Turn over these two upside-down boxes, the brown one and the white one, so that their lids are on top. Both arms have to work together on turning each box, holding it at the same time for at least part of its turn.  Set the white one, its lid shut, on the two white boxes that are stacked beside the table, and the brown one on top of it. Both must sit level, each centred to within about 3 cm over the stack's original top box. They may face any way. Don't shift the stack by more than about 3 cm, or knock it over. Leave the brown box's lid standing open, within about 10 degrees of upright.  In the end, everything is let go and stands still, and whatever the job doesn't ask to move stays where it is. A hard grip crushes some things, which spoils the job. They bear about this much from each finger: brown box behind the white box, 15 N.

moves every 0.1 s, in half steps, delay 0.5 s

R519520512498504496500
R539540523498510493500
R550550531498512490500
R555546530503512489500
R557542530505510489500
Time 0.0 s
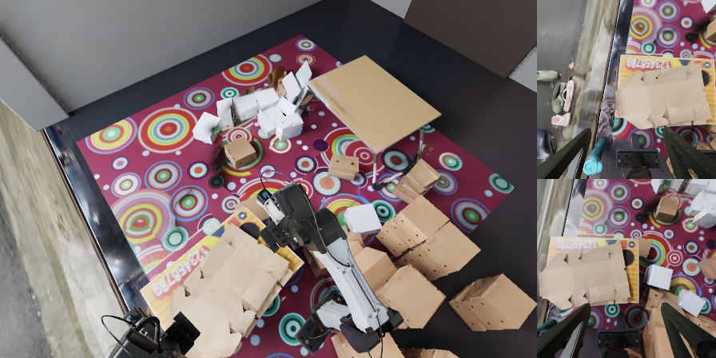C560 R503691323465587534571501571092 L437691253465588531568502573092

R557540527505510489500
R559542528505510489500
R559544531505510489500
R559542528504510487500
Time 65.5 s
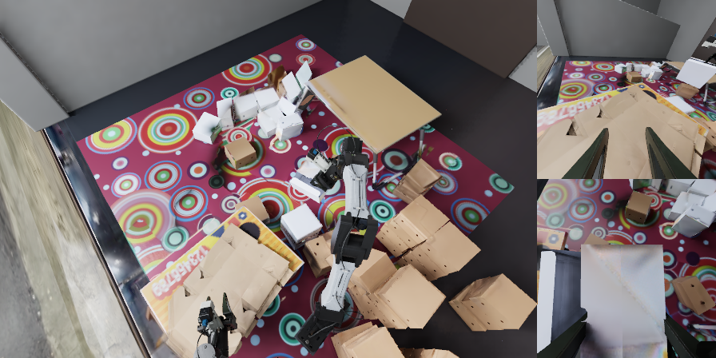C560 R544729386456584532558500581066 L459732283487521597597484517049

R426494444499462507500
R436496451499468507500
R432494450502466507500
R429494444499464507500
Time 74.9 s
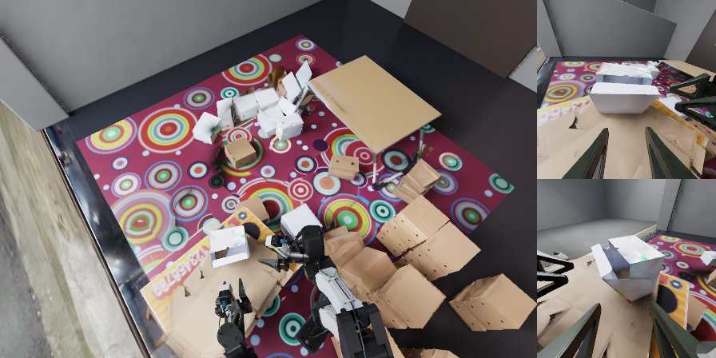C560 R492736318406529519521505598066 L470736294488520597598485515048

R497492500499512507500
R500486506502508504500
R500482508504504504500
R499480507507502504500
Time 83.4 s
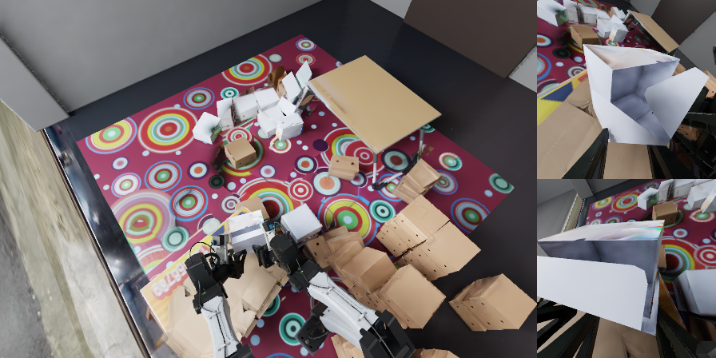C560 R493738327448565555583525550066 L476737319542554573588457481049

R522460538482474502500 L543472560476490488500
R524462539483474500500 L544472561477490486500
R525466540483474500500 L546470562478490485500
R528470540483476500500 L548470562480490484500
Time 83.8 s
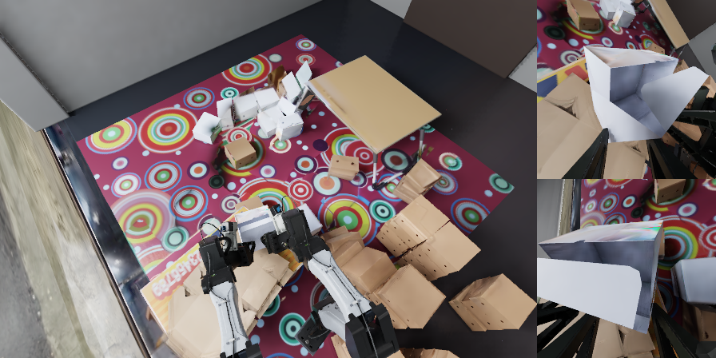C560 R501736332448578536582533546066 L483734324541566563587452494049

R531476543483478500500 L551470565480490484500
R535480541482478499500 L554470565481492482500
R536484540479480496500 L553468566481492482500
R538490539477480495500 L554470568482492481500
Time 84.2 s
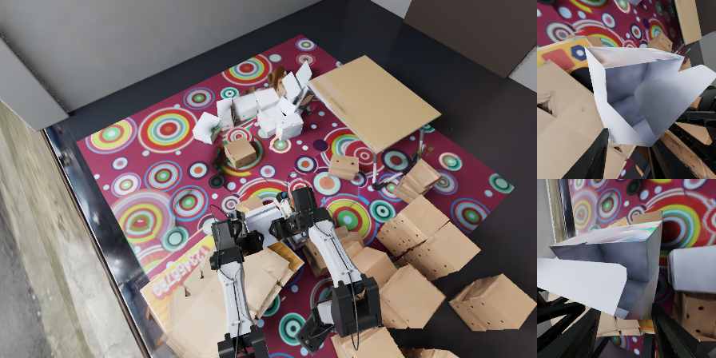C560 R508734338452586516582538542066 L491734329543576549584446510049

R542498537477482492500 L554470571485490481500
R546508533484482493500 L558476569495492482500
R549514530491482495500 L558478566504492484500
R553518523499482499500 L561482561512492487500
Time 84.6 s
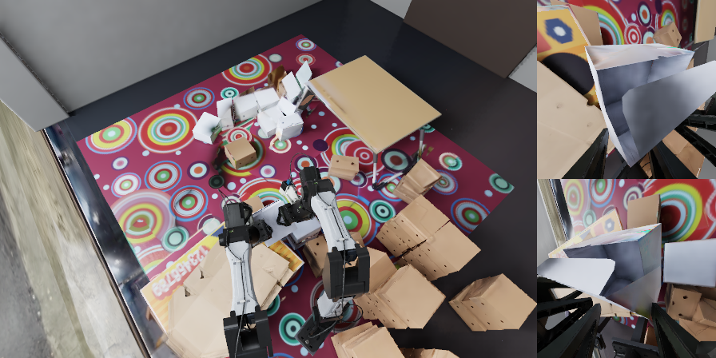C560 R515731345456590497582542540066 L499734334546582534578444527049

R553522520501484501500 L560484556517492491500
R551528516503484503500 L558492555520492494500
R547536511502482504500 L555506547517492497500
R544540509497484503500 L551512545513494495500
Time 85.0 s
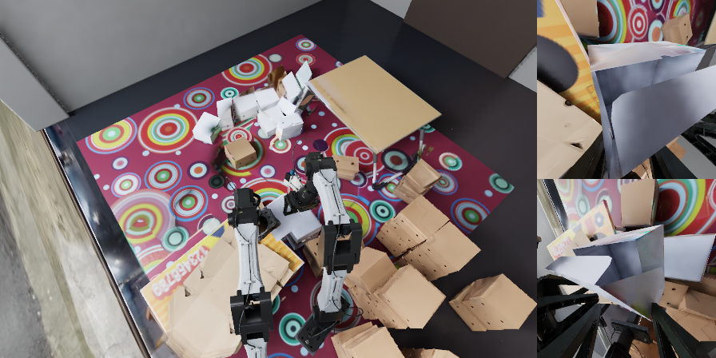C560 R521731352460590482582544538066 L506736340550584522573446541049

R540540510496486502500 L548508545510496495500
R538536509496490502500 L544506550513500495500
R537534505497492500500 L538506553515500495500
R537528502497492500500 L530492559520500497500
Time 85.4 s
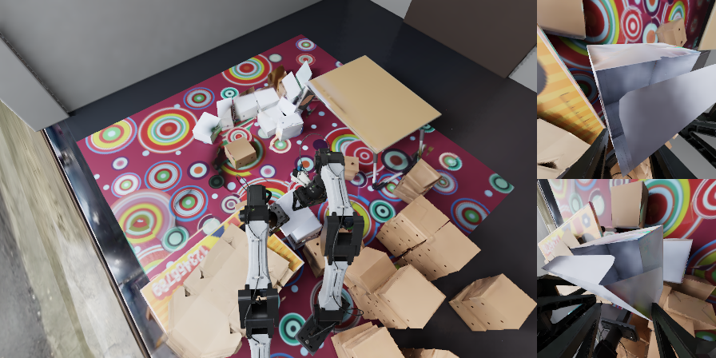C560 R530734358462591482580542542066 L515738345550583526570444543049

R528518496497492500500 L519474556524500498500
R525518494496494499500 L511468558524500498500
R525520491496494499500 L509466558525498499500
R527522492494494497500 L507468559525498499500
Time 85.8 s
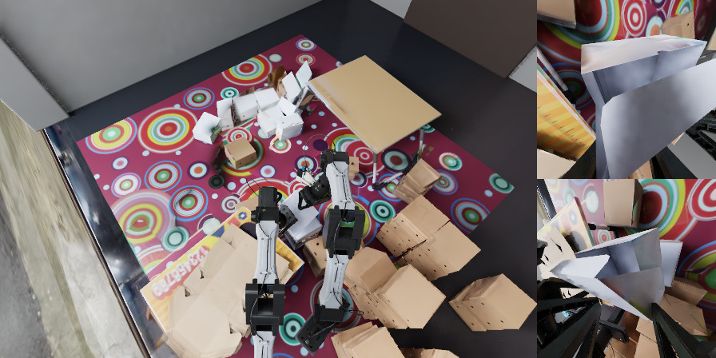C560 R535740361461590480578543544066 L522746346550583523569445547049

R528524491493494499500 L509468558525498499500
R528524491493496499500 L507468559525500499500
R529522489493496496500 L507468559527500501500
R525520488493496496500 L504464559528500499500
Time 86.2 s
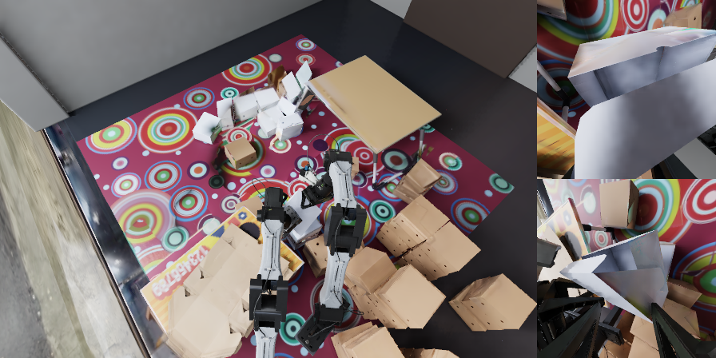C560 R538742363461590482578543546066 L526749347551583521569446548049

R521516487493494496500 L499460557528498499500
R521516484493494496500 L494458555527498501500
R519516482491496497500 L494458553527500501500
R519516480491496497500 L494458553527500501500
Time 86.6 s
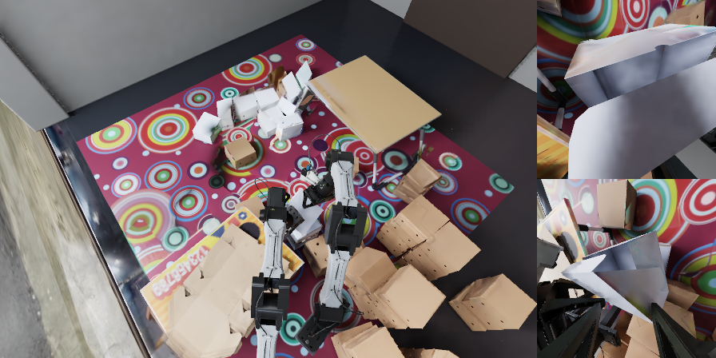C560 R539744365460590482577543546066 L528751348551583521569446548049

R519516480491496497500 L494458553527500501500
R518514478490496496500 L494458547524500501500
R515514478490494496500 L494460544524500501500
R509514479490496499500 L497462535520500499500
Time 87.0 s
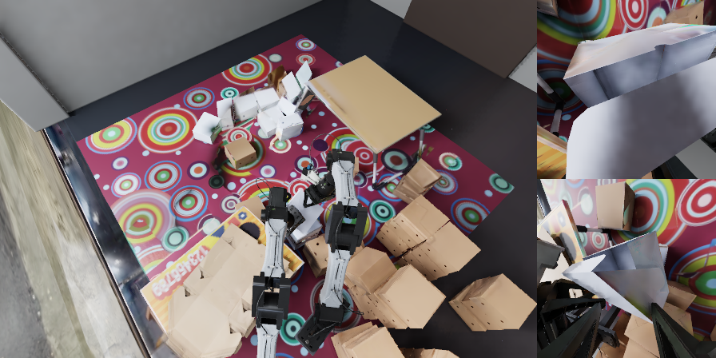C560 R540744366460590482577543546066 L529752349551583521568445548049

R504512479490494499500 L498466528517502497500
R504512479490496499500 L499466527516502498500
R502512480492496500500 L499468524516502498500
R501512479490496502500 L499468524514502497500
